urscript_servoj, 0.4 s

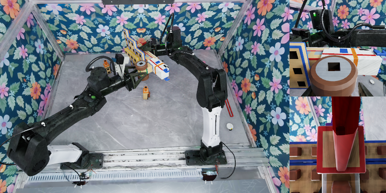R joints 18 122 107 -6 -70 83, 464 13 289, 0 99 -14, -24 -13 -96, 32. L joints -35 72 48 25 25 -15, 304 11 334, 50 -86 -1, -83 -49 26, 53. Camera -148 10 877, 51 -2 -86, -3 -100 1
servoj([0.3062, 2.1329, 1.8654, -0.0967, -1.2220, 1.4434]) # right
rq_move(169) # right
servoj([-0.6026, 1.2537, 0.8335, 0.4431, 0.4381, -0.2684]) # left
rq_move(114) # left

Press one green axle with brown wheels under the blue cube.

rq_move(255) # right
servoj([-0.5491, 1.1384, 0.7556, 0.3991, 0.4895, -0.2679]) # left
